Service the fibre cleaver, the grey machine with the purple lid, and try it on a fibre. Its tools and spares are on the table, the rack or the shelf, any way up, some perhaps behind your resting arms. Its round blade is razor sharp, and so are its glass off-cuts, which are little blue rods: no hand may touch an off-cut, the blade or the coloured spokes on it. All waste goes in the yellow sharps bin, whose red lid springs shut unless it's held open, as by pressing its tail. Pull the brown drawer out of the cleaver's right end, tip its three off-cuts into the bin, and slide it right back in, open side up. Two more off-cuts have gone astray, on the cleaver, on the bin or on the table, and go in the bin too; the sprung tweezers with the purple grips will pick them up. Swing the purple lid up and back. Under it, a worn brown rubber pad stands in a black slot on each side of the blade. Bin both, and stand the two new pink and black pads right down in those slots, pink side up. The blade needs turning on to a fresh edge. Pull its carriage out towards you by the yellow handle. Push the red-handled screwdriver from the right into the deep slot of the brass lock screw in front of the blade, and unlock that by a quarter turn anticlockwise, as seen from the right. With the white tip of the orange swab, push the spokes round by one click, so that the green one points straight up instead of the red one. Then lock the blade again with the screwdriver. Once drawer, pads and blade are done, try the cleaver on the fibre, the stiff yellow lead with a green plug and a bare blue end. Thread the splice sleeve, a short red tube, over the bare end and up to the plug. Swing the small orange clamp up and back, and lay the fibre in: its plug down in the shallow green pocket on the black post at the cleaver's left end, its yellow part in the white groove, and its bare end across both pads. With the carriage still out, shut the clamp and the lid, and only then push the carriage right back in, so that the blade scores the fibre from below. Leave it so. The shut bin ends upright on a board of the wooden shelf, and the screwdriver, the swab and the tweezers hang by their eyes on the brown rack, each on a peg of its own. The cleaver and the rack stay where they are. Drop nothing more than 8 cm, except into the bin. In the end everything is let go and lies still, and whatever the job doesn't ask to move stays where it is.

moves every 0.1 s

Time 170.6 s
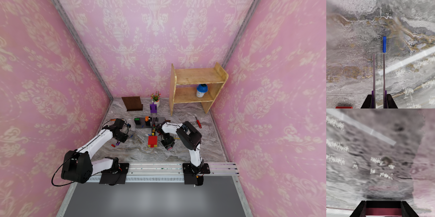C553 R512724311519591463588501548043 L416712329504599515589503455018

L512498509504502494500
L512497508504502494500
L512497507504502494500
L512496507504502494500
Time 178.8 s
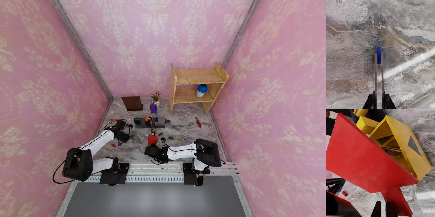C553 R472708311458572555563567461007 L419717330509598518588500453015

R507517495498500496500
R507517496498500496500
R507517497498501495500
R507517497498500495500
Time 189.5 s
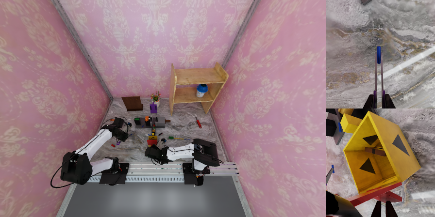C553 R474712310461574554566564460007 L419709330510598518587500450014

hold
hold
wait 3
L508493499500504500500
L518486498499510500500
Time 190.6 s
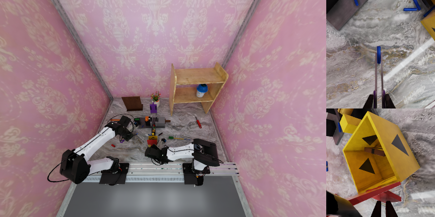C553 R474712310461575554566564460007 L432701330514598516573501431014

L525482494498516501500
L526484493498517501500
L529483494498519501500
L524485496499515500500
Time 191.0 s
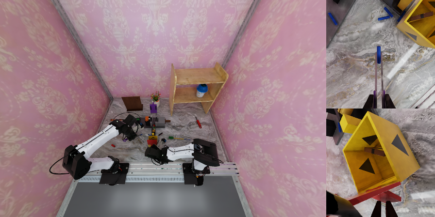C553 R474712310461575554566564460007 L442697328516598512559501419014

L528484497500517500500
L531486495499519500500
L539486496499523500500
L542487496500525499500
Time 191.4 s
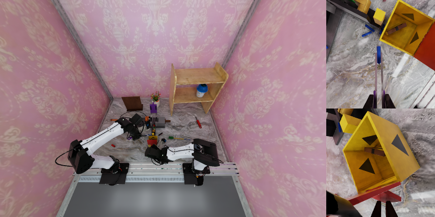C553 R474712310461575554566564460007 L452694327517598509542501409014

L528490496499518499500
L524495496499516499500
L521498497499514499500
L522499497499514499500
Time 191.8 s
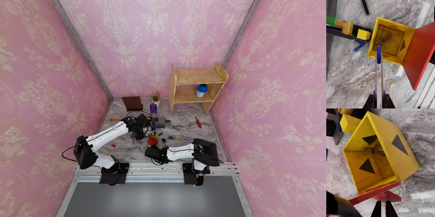C553 R474712310461575554566564460007 L460694326518598506528501404014

L521499497499513499500
L515500500500509498500
L510501501500506498500
L507503502500504497500
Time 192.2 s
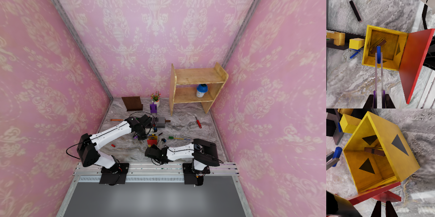C553 R474712310461575554566564460007 L463695325518598504520501402014

L505506501500503498500
L504509500499503498500
L503510499
L504507499
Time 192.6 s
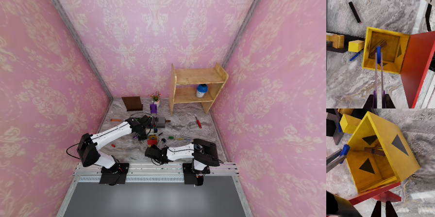C553 R474712310461575554566564460007 L463697325518598505519501402014

L504504499
L503503499
L502502498
L502502498
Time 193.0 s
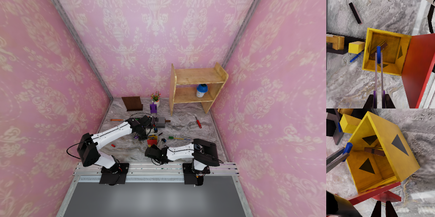C553 R474712310461575554566564460007 L464697326519598505519501402014

L502501498
L502501498
hold
hold
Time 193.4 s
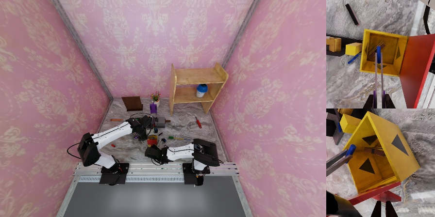C553 R474712310461575554566564460007 L464698325520598503518500402014

hold
hold
hold
L500500501500499500504
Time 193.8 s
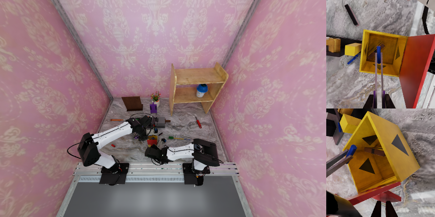C553 R474712310461575554566564460007 L464698325520598503517500402015

hold
hold
hold
hold
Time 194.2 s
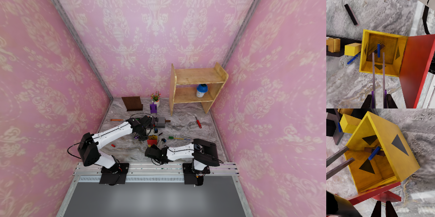C553 R474712310461575554566564460007 L464698325520598503517500402018

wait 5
L498480498501501500500
L496461497502502499500
L489448497507505496500
L481444496511508494500
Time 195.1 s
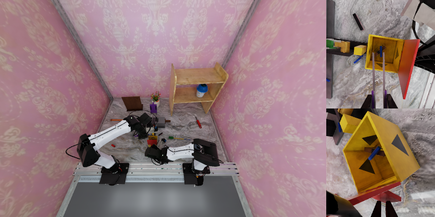C553 R474712310461575554566564460007 L465689326523597507516503401018

L474449491513513494500
L472453492514516496500
L475461496515519497500
L478466498515521499500
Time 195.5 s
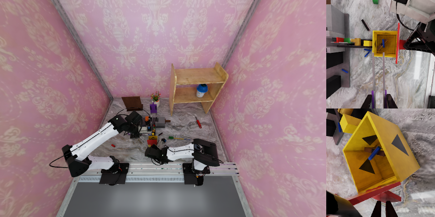C553 R474712310461575554566564460007 L457675324530594516503515401018

L480473503514523501500
L483478506513524502500
L488490513511526505500
L491500516509527508500
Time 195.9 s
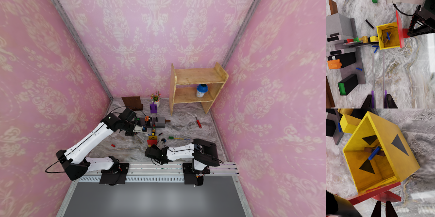C553 R474712310461575554566564460007 L452671328532593520483526405018

L497513521505527510500
L501524525502526512500
L502520519501520509500
L504520520501517508500
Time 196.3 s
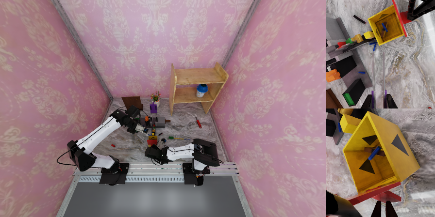C553 R474712310461575554566564460007 L453679334524596511460521411018

L505520523501516507500
L505523526500514508500
L505529528498514509500
L505530527498513509500
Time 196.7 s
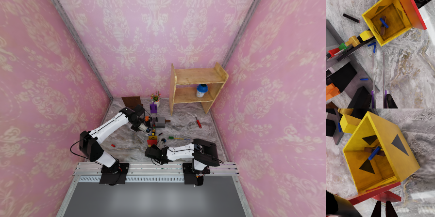C553 R474712310461575554566564460007 L455689340517598504447513416018

L505530527497513509500
L504530525497512509500
L503528521497510508500
L501524517498508507500
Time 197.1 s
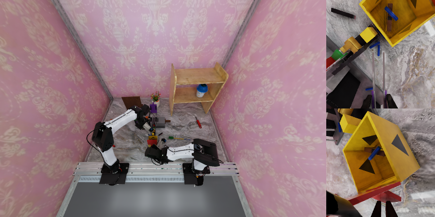C553 R474712310461575554566564460007 L459700347509600498438504422018

L500518513498507505500
L499512510499506504500
L497510506500504503500
L495509503500502502500
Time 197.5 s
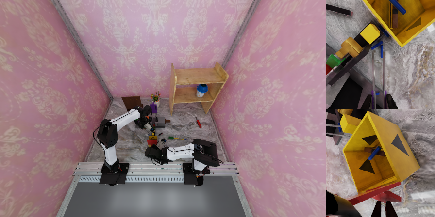C553 R474712310461575554566564460007 L460705350506600496434501425018

L494509501
L493512499
L492514497498501503500
L492514496498501503500
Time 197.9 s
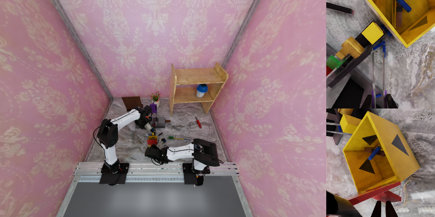C553 R474712310461575554566564460007 L460707351507600497434503425018

L492515496498501503500
L492512496498501503500
L493509497498501503500
L493506498499501503500
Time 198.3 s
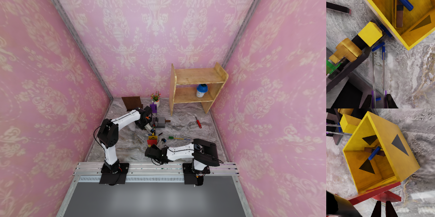C553 R474712310461575554566564460007 L460709350507600497434502425018

L493505497498501503500
L493505497498501503500
L493505496498501503500
L493505496498501502500
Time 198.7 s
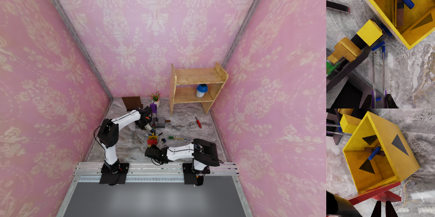C553 R474712310461575554566564460007 L459709350506600497434502425018

L494503496
L496501498
L498500499
hold
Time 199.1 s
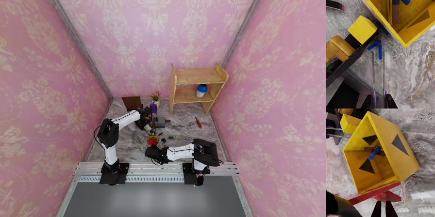C553 R474712310461575554566564460007 L458710350505600496433501426018

hold
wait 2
L499503499
L500507500
L500509501
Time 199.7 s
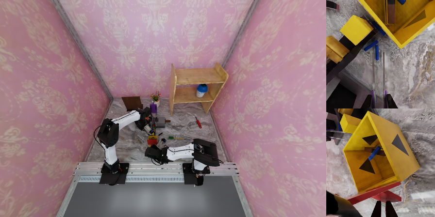C553 R474712310461574554566564460007 L457711349504600495433499426018

L502507503
L503507504
L503507504
L502508504
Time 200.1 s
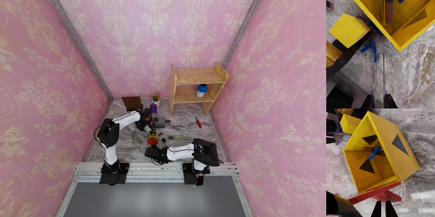C553 R474712310461574554566564460007 L457713349504600494433498426018

L502508504502500500500
L503506505
L504504505
L504503504
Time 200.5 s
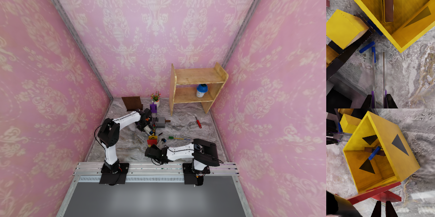C553 R474712310461574554566564460007 L457714349503600495433498426018

L504503503
L504502503
L503502503
L503502502
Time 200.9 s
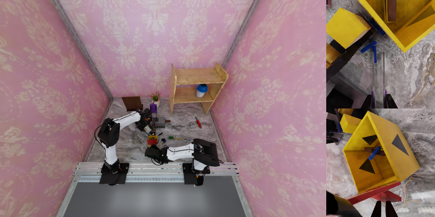C553 R474712310461574554566564460007 L457715349504600495433499425018

L502501502
L502501501
hold
hold
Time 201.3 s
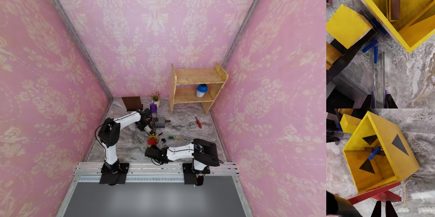C553 R474712310461574554566564460007 L457715350503600496433499425018

hold
hold
L500499500500499499494
L500499500500499499494
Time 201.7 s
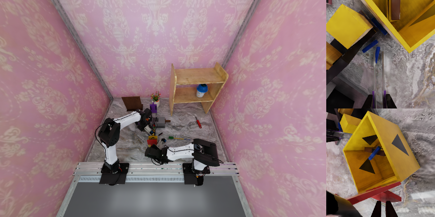C553 R474712310461574554566564460007 L457715350503600496433499425016

L500499500500500499495
hold
hold
hold
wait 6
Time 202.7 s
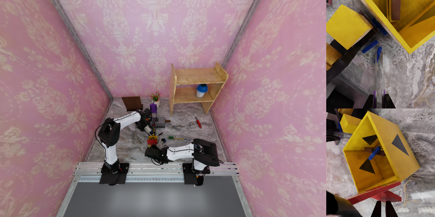C553 R474712310461574554566564460007 L457715350504600496433499425015

hold
hold
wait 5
L500483500501500500500
L500467500502500499500
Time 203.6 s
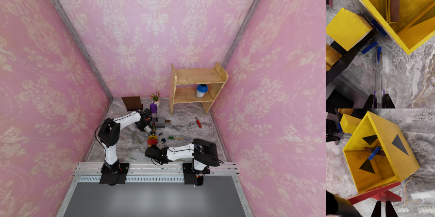C553 R474712310461574554566564460007 L457714349504600495433499425014

L501460502503500499500
L502459505504499498500
L501473503
L499487500
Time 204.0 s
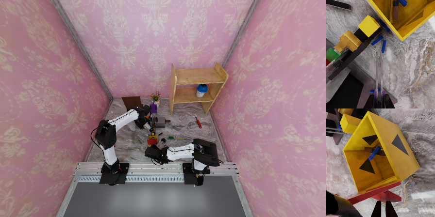C553 R474712310461574554566564460007 L458704351507600499433504425013

L498499498
L499503499498500502500
L499505500
L498508499497500502500
L498511499497499503500
L498513498497499503500
L498512498497500503500
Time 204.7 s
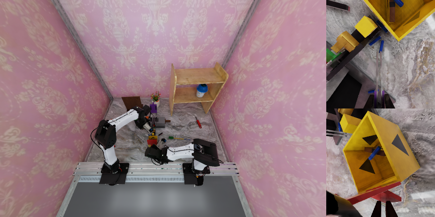C553 R474712310461574554566564460007 L457705350506600498433503425013

L498512499497500503500
L499510500497500502500
L499510500497499502500
L499510500498499502500
L500510500498500502500
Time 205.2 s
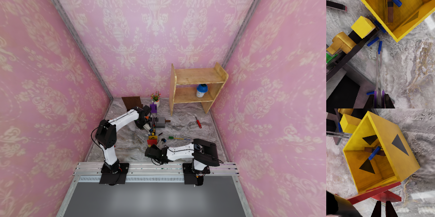C553 R474712310461574554566564460007 L457706350505600497433501425013

L500508500
L499505501
L499501501
L500499502
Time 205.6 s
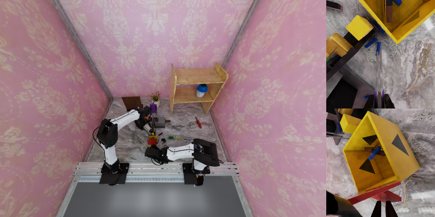C553 R474712310461574554566564460007 L457708349504600495433499425013

hold
L500499501500500500504
hold
hold
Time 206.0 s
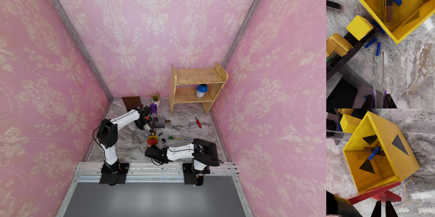C553 R474712310461574554566564460007 L457708349504600495433499425017

hold
hold
hold
hold
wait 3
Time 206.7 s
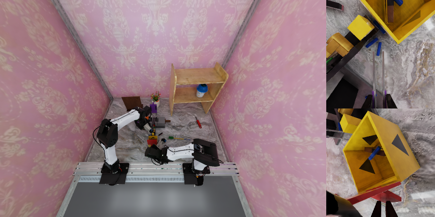C553 R474712310461574554566564460007 L457708350504600496433500425017

hold
hold
L502506501503504503500
L503511502505507504500
L504514503507509505500
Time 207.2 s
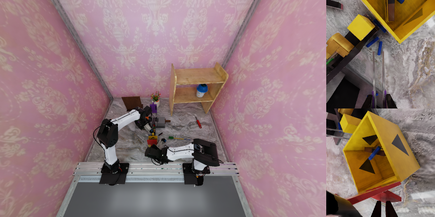C553 R474712310461574554566564460007 L458708350502600498431500427017

L503513502505507504500
L500513500503505503500
L499513500501502502500
L498514498
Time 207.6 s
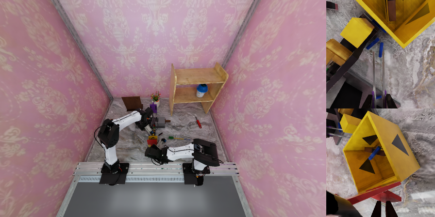C553 R474712310461574554566564460007 L459711350500600501428500430017

L498514497
L498511497
L499508498
L498506500
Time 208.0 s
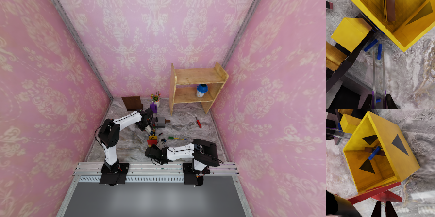C553 R474712310461574554566564460007 L458712350500600500428500430017

L495506501500499501500
L495504501
L496504501
L497503500
L498503500
L498503500
L498503500
L498503500
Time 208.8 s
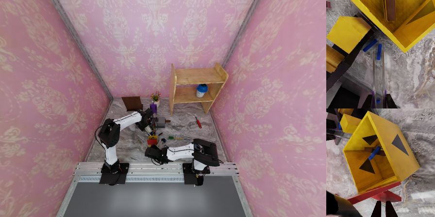C553 R474712310461574554566564460007 L458713350499600500428500430017

L498502500
L498502500
hold
hold
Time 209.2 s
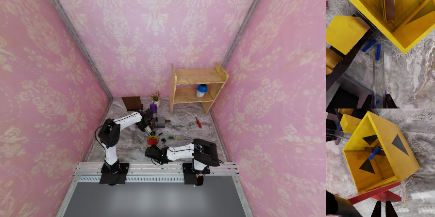C553 R474712310461574554566564460007 L458714350499600500428499430017

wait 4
L500502501
L499505502
L497507502
L496507501
L498504501
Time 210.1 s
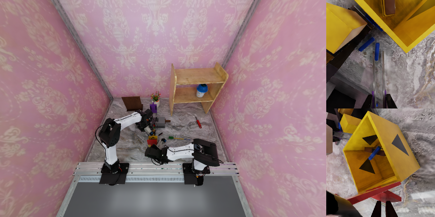C553 R474712310461574554566564460007 L456716350499600500429499430017

hold
hold
hold
L501500500500500499495
L501500500500500499495
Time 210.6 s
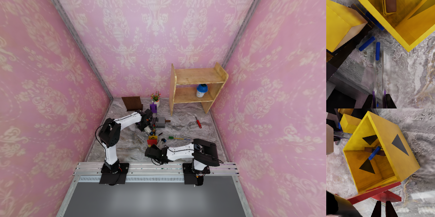C553 R474712310461574554566564460007 L456716351499600500429499430016

hold
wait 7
L501484500501500499500
L501468500
L502460501503500498500
